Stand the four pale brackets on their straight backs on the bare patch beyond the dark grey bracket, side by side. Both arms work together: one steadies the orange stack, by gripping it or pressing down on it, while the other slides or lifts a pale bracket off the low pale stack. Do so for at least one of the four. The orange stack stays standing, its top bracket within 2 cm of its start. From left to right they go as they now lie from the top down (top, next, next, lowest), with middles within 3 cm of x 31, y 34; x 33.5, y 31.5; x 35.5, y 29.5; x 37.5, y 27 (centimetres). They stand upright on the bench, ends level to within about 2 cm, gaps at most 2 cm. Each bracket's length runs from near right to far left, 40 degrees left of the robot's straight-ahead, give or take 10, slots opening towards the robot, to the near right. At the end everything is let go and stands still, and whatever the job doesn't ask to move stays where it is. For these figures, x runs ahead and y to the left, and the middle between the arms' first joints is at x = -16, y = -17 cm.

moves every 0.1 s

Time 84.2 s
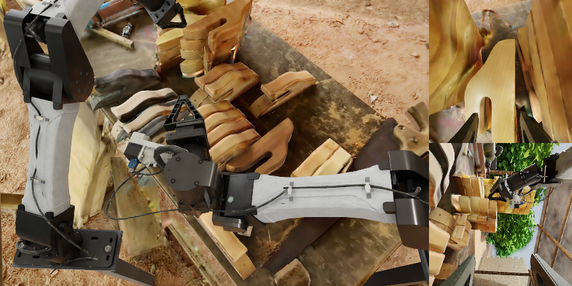C561 R481626339487499599495400499063 L474636413545584530542510410048

R498480496501498505500 L499506496498502500500
R498480496500498505500 L500506496498502500500
R498482496500498504500 L500506496498502499500
R498481496500498505500 L500506496
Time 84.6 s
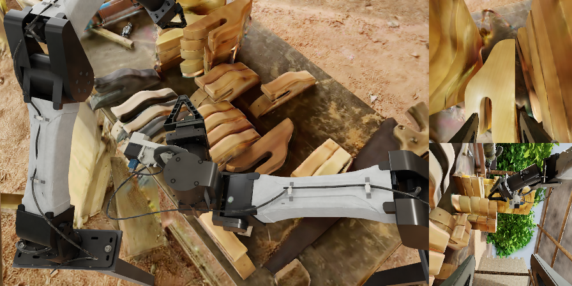C561 R481626339487499599495400499063 L474636413545584530541510410048

R498479496501498506500 L500506496498502499500
R498479496501498506500 L500506496498502499500
R498480496500498505500 L500506496
R498482496500498503500 L500506496
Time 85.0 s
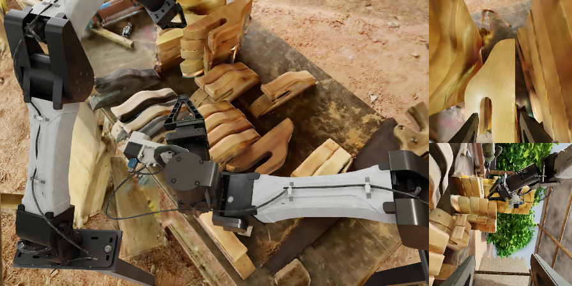C561 R481625339487499599495400499063 L474636413545584530541510409048

R498481496500498504500 L499506496498502499500
R498480496501498505500 L500505496
R498479496501498505500 L500505496
R498480496500498505500 L500505496
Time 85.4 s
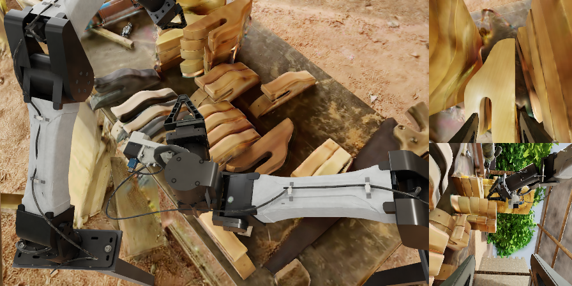C561 R481625339487499599496400498063 L474636413545584530541511409048

R498481496500498504500 L500505496
R498481496500498505500 L500504496
R498479496501498506500 L500504496
R498479496501498506500 L500504496
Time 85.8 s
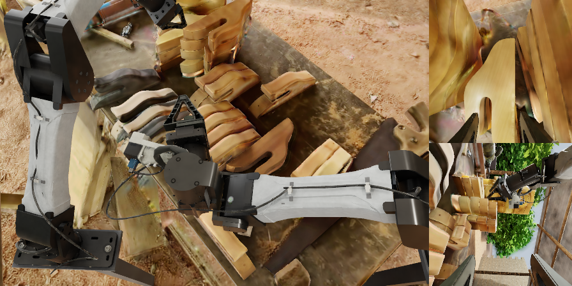C561 R481625339487499599496400498063 L474636413545584530541511409048

R498480496500498505500 L500504496
R498482496500498503500 L499504496
R498481496500498504500 L500504496
R498479496501498505500 L500504496
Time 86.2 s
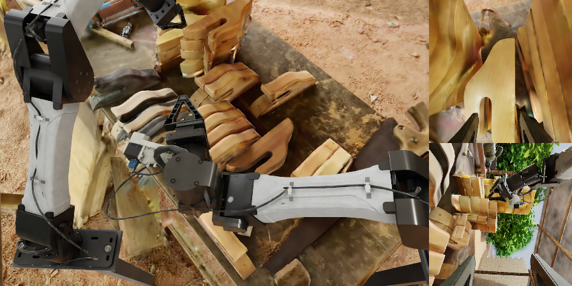C561 R481626339487499599495400499063 L474636413545584530541511409048

R498479496501498506500 L500504496
R498480496500498505500 L500507496497502499500
R498481496500498504500 L500510496496502499500
R498481496500498505500 L500518496495502500500
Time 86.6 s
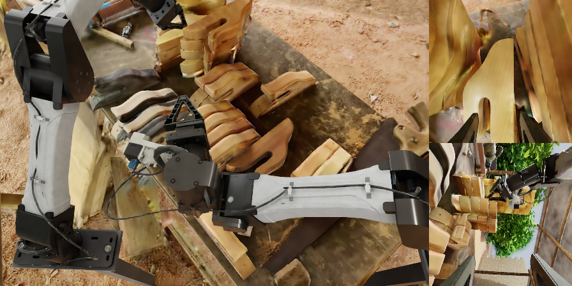C561 R481626339487499599495400499063 L475637412545584529540510409048

R498479496501498506500 L500525497494502501500
R498479496501498506500 L499530497493502501500
R498480496500498505500 L499531497492502501500
R498481496500498503500 L499523498494502501500
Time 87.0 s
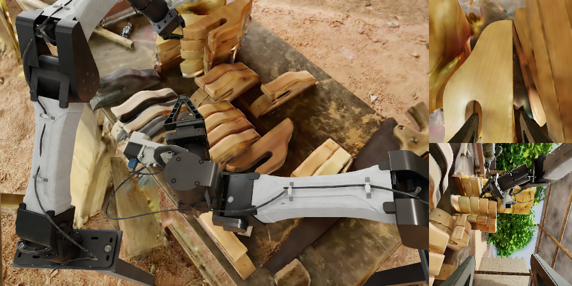C561 R481626339487499599495400499063 L475646411544587522539504408048

R498481496500498504500 L500514500497502500500
R498479496501498506500 L501503502
R498479496501498506500 L501497502
R498480496501498505500 L500497503
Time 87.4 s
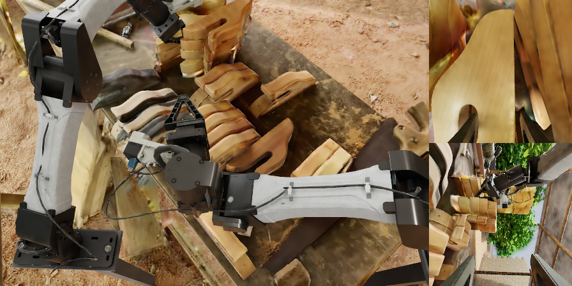C561 R481625339487499599496400498063 L475648411544588521538503408048

R498481496500498503500 L499499503
R498482496500498503500 L499500503
R498481496500498504500
R498480496501498505500
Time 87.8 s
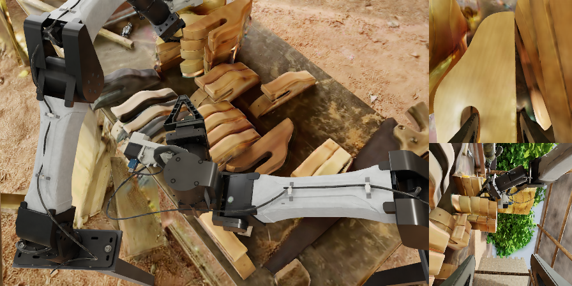C561 R481626339487499599495400499063 L475648412544588521538503407048

R498480496501498505500
R498480496500498505500
R498482496500498504500
R498481496500498505500
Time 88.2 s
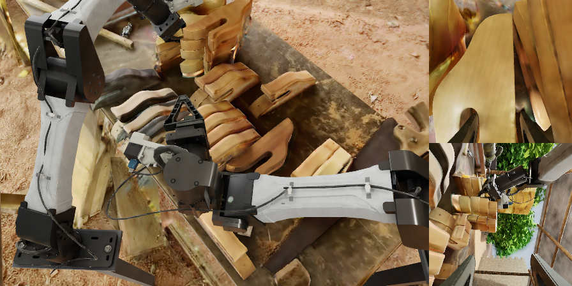C561 R481626339487499599495400499063 L475648412545587520537502407048

R498479496501498505500
R498479496501498505500
R498480496500498505500
R498481496500498504500
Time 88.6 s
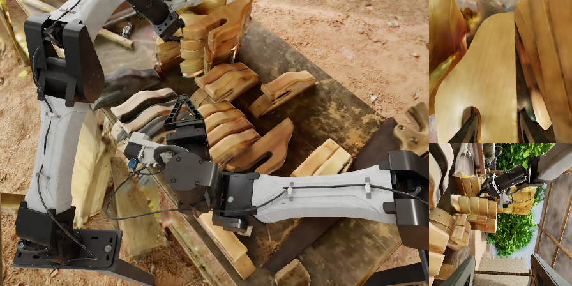C561 R481626339487499599495400499063 L475648412545587520537502407048

R498480496500498505500
R498479496501498506500
R498479496501498506500
R498480496500498505500
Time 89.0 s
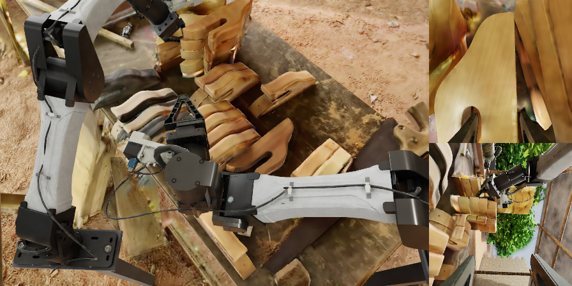C561 R481625339487499599496400498063 L475648412545587520537502407048

R498482496500498504500
R498481496500498504500
R498479496501498506500
R498479496501498506500
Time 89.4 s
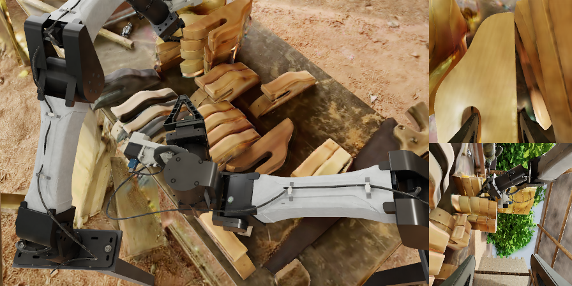C561 R481625339487499599496400498063 L475648412545587520537502407048

R498480496500498505500
R498482496500498503500
R498481496500498504500
R498479496501498505500
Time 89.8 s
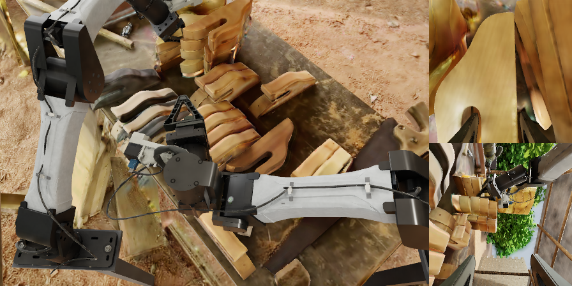C561 R481626339487499599495400499063 L475648412545587520537502407048

R498479496501498506500
R498480496501498505500
R498481496500498504500
R498482496500498503500
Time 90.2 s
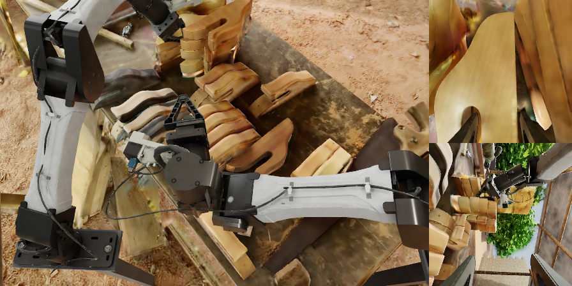C561 R481625339487499599496400498063 L475648412545587520537502407048

R498481496500498504500
R498480496500498505500
R498480496501498505500
R498479496501498506500
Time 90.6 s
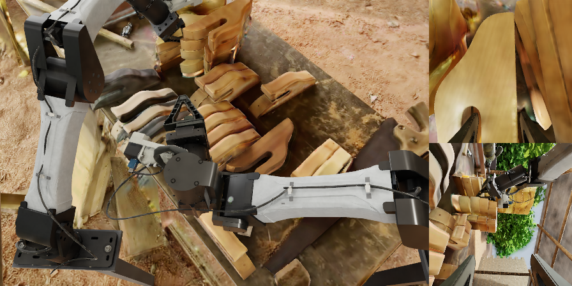C561 R481625339487499599496400498063 L475648412545587520537502407048

R498480496500498505500
R498482496500498504500
R498480496500498505500
R498479496501498506500
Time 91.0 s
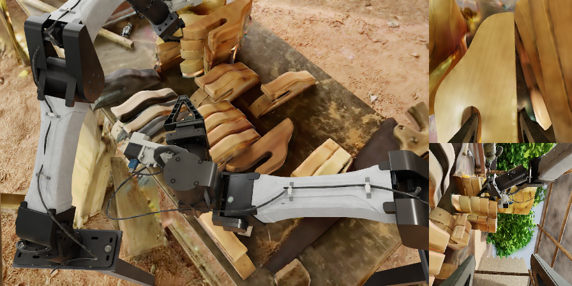C561 R481626339487499599495400499063 L475648412545587520537502407048

R498479496501498506500
R498480496500498505500
R498482496500498503500
R498481496500498504500
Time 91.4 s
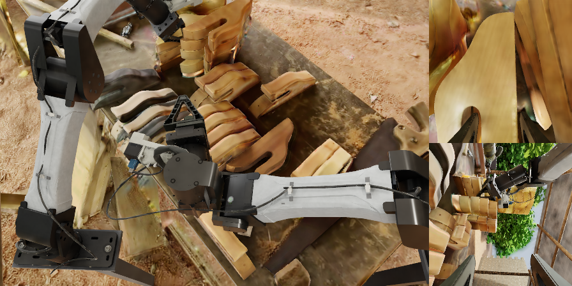C561 R481626339487499599495400499063 L475648412545587520537502407048

R498479496501498505500
R498479496501498505500
R498480496501498505500 L500500500499500500460
R498481496500498504500 L500500500500500500460
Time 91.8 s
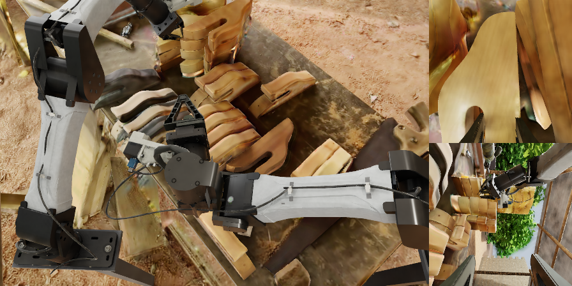C561 R481625339487499599496400498063 L475647412545587519537502407033

R498481496500498504500 L501500500500500500468
R498481496500498504500 L501501500500500500467
R498480496501498505500 L501501500500500500467
R498480496501498506500 L499492499501500500490
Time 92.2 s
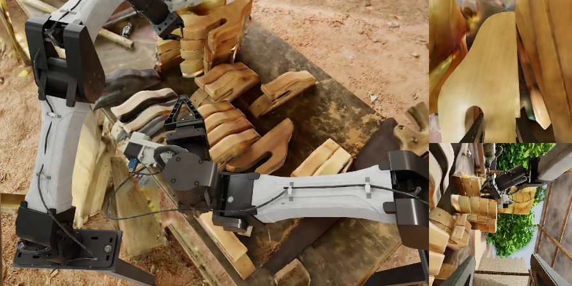C561 R481625339487499599496400498063 L475647412545587519537502407033

R498480496500498505500 L497482498502500499490
R498482496500498504500 L494469497504500499490
R498481496500498504500 L492456497506500498490
R498480496500498505500 L489442495509498498490
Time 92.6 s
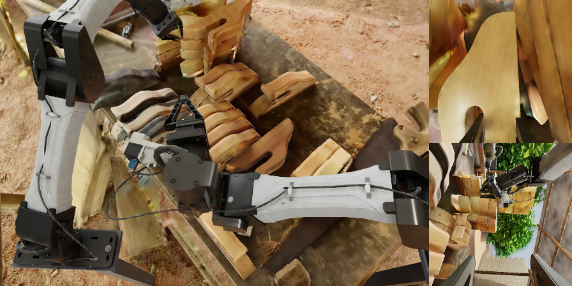C561 R481626339487499599495400499063 L474647411544588518537500407033

R498480496501498506500 L487430494511497497490
R498479496501498506500 L486427482511488497490
R498480496500498505500 L484433470509479498490
R498482496500498503500 L481443457504470498490
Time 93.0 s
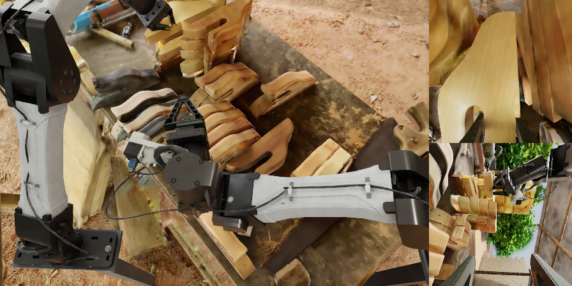C561 R481626339487499599495400499063 L468632405542586529548506412033

R498481496500498504500 L479451453501464498490
R498479496501498506500 L481458451500461498490
R498479496501498506500 L482461451500460498490
R498480496500498505500 L481462452501458498490
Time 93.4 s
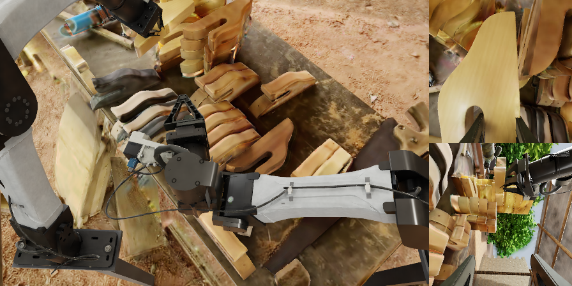C561 R481625339487499599496400498063 L465623390529587539575505434033

R498482496500498504500 L480462452502457498490
R498481496500498504500 L491469448502455498490
R498480496501498505500 L502477445503453499490
R498479496501498506500 L515488453503459499490
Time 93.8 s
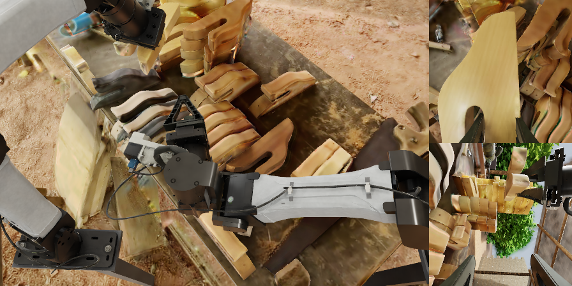C561 R481625339487499599496400498063 L468616374512589544593504464033

R498480496500498505500 L519496463505463498490
R498482496500498504500 L520500472506467498490
R498481496500498504500 L521503474505469499490
R498480496501498505500 L519504480505473500490
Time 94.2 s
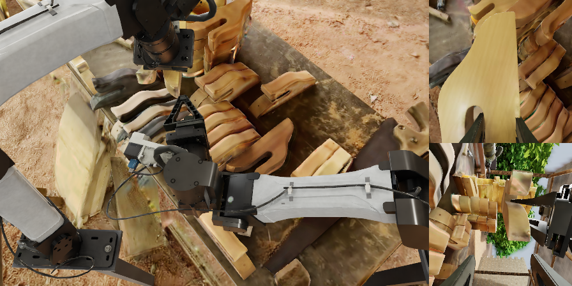C561 R481626339487499599495400499063 L479619362500590543599506488033

R498479496501498506500 L518501488507477499490
R498480496500498505500 L508491498509482498490
R498482496500498504500 L500486504509487497490
R498481496500498504500 L495485507509491498490
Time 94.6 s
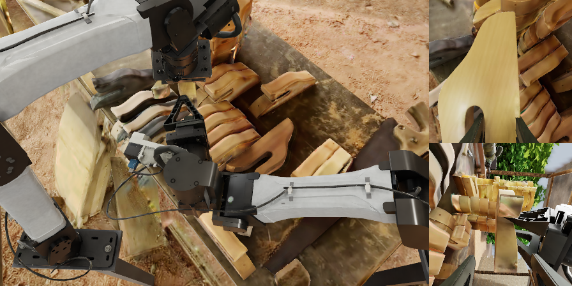C561 R481626339487499599495400499063 L483622359494590543600505502033

R498479496501498506500 L495486506508494499490
R498480496501498506500 L496487505507496500490
R498480496500498505500 L496487505507497500490
R498482496500498503500 L496487505507497500490
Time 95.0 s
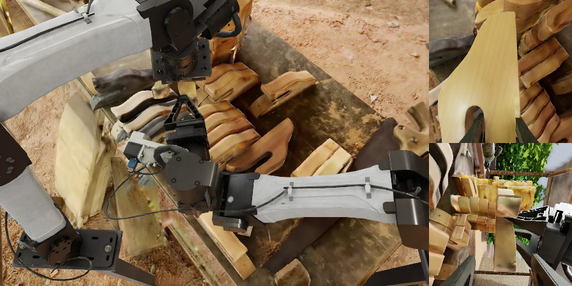C561 R481625339487499599495400499063 L483621360494590544600505503033

R498481496500498504500 L496487505507497500490
R498479496501498505500 L496487505507497500490
R498479496501498506500 L496487505507497500490
R498480496501498505500 L496487505507497500490
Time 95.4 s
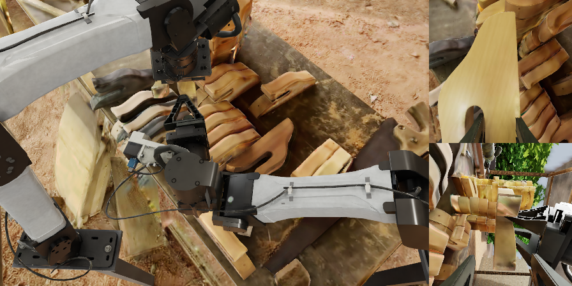C561 R481625339487499599496400498063 L483621360493589545600506504033

R498482496500498504500 L497488504506497500490
R498482496500498503500 L499489502505498499490
R498481496500498504500 L500491501503499499490
R498480496500498505500 L501492500
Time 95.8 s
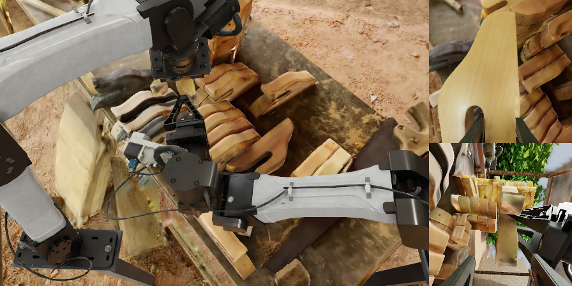C561 R481626339487499599495400499063 L482620361491588547600506507033

R498480496500498505500 L501492500
R498479496501498506500 L500494499
R498479496501498506500 L500495499
R498480496501498505500 L500495498
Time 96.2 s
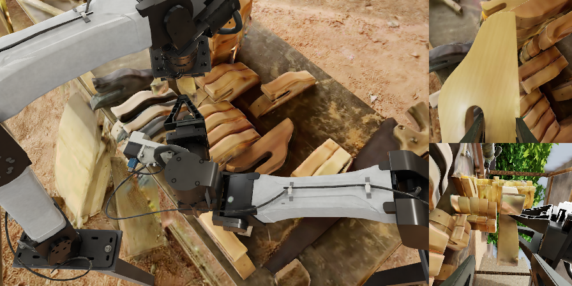C561 R481625339487499599496400498063 L482620361492587548600506507033

R498481496500498504500 L500495498
R498482496500498504500 L500495498
R498481496500498504500 L500495498
R498480496500498505500 L500495498
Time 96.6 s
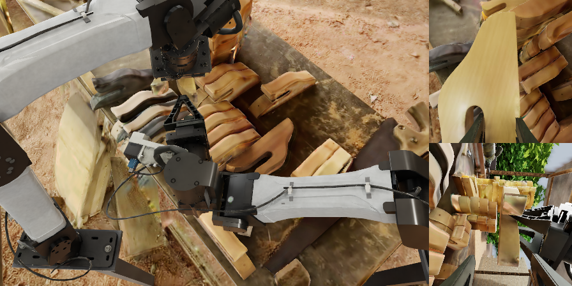C561 R481626339487499599495400499063 L483620361492587548600506507033

R498480496501498505500 L500496499
R498479496501498506500 L499496499
R498480496500498505500 L499496499
R498482496500498503500 L499497499
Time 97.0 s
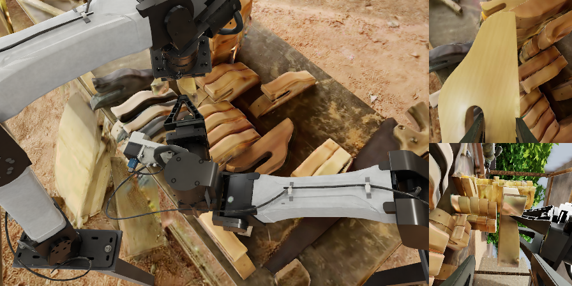C561 R481625339487499599495400499063 L483619361492587548600506507033

R498481496500498504500 L499497499
R498480496501498506500 L499496499
R498479496501498506500 L499497499
R498480496500498505500 L499497499
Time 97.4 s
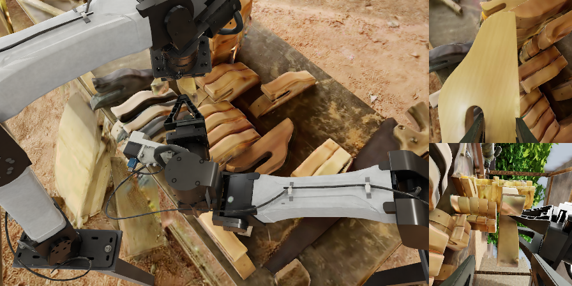C561 R481625339487499599497400498063 L483619361492587548600506507033

R498482496500498503500 L499497499
R498481496500498504500 L499497499
R498480496501498505500 L499497499
R498480496501498505500 L499497499
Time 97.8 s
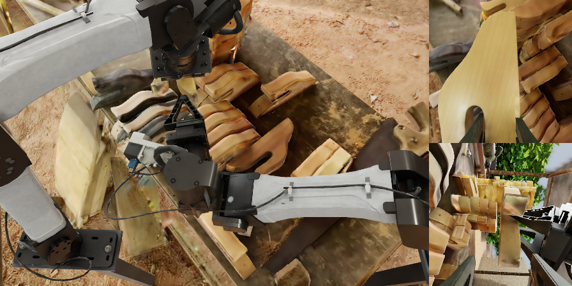C561 R481625339487499599496400498063 L483619361492587548600506507033

R498480496501498505500 L499497499
R498482496500498504500 L499498500
R498482496500498504500
R498482496500498504500
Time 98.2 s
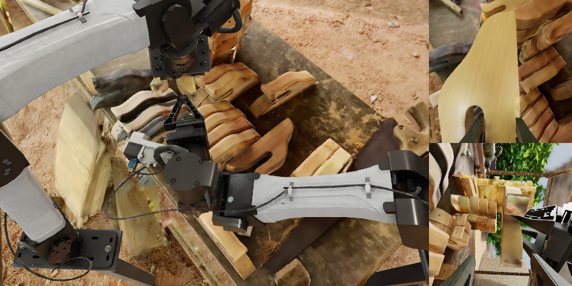C561 R481625339487499599495400498063 L482618361492587549600505507033

R498480496500498505500
R498481496500498505500
R498480496501498505500
R498480496501498506500
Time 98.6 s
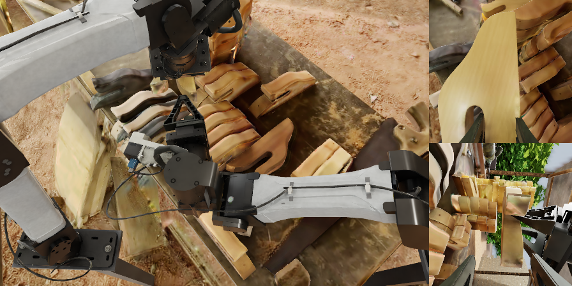C561 R481625339487499599496400498063 L482618361492587549600505507033

R498480496500498505500
R498482496500498503500
R498481496500498504500
R498480496501498505500
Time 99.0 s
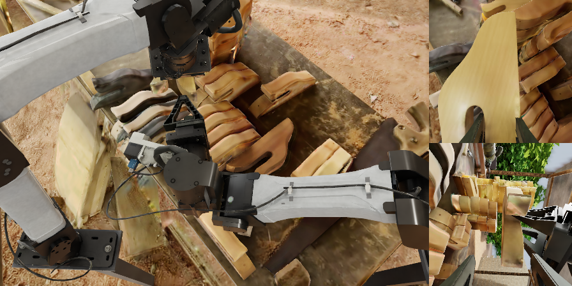C561 R481626339487499599495400499063 L482618361492587549600505507033

R498480496501498506500
R498480496500498505500
R498482496500498503500
R498481496500498504500
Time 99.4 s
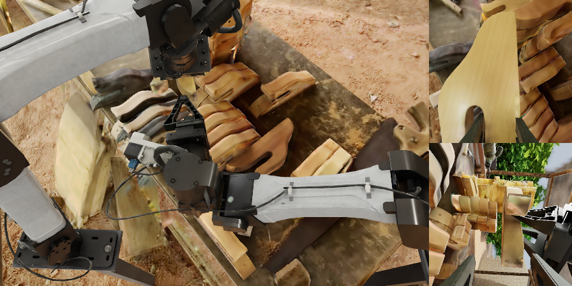C561 R481626339487499599495400499063 L482618361492587549600505507033

R498480496501498506500
R498480496501498506500
R498480496500498505500
R498482496500498503500
